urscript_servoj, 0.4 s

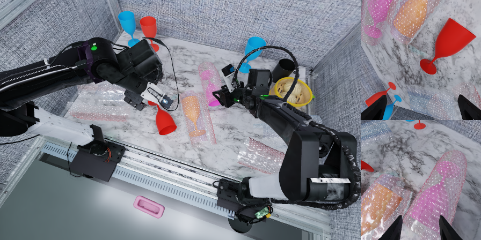R joints 16 88 50 -6 -32 -23, 355 -108 129, 43 68 -60, 82 -58 -6, 49. L joints -49 73 75 -70 -13 61, 208 123 222, 41 -12 -90, -86 28 -43, 93. Camera -91 -80 710, 41 13 -90, 30 -95 0
servoj([0.2853, 1.5399, 0.8695, -0.1052, -0.5600, -0.4035]) # right
rq_move(120) # right
servoj([-0.8520, 1.2797, 1.3075, -1.2264, -0.2250, 1.0709]) # left
rq_move(0) # left

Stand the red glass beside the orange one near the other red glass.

servoj([0.2747, 1.4959, 0.8808, -0.1097, -0.5617, -0.4212]) # right
rq_move(117) # right
servoj([-1.0015, 1.4910, 1.2999, -1.2904, -0.2504, 1.2062]) # left
